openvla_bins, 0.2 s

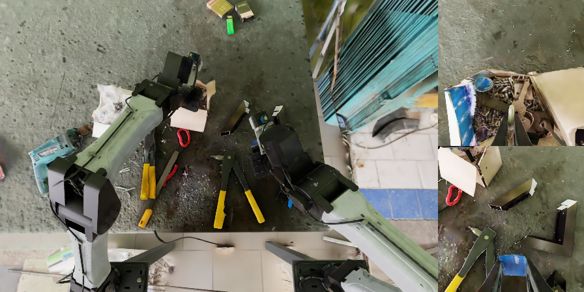R 106 3 627, -23 -30 93, 92 -37 11, 28. L -83 -160 742, 20 -23 95, 92 37 -10, 8. Camera 751, 0 -29 -96

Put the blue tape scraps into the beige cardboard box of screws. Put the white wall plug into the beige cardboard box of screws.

127 127 128 129 127 128 66 128 128 128 128 128 128 11
